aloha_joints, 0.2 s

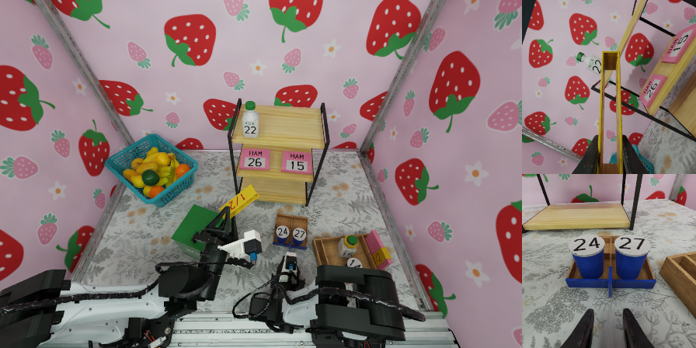R joints 81 97 24 -17 74 90, 189 -151 38, 95 -15 -27, -16 -99 0, 26. L joints -74 78 32 67 -58 85, 227 23 297, 95 -25 18, 6 -43 -90, 17. Camera -52 -59 791, 63 0 -77, -1 -100 0
[-1.299, 1.365, 0.555, 1.178, -1.009, 1.482, 0.19, 1.407, 1.697, 0.412, -0.295, 1.290, 1.578, 0.29]

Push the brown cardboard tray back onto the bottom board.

[-1.299, 1.365, 0.555, 1.178, -1.009, 1.482, 0.00, 1.320, 1.679, 0.341, 0.149, 1.273, 1.201, 0.28]
